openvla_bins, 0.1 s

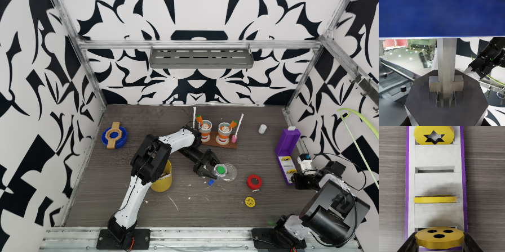R 498 245 903, -2 15 99, 100 -2 3, 43. L 116 186 791, 78 53 -35, 63 -60 50, 48. Camera 883, 1 -64 -77

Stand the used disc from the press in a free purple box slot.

128 128 128 128 128 128 108 128 128 128 128 128 128 14
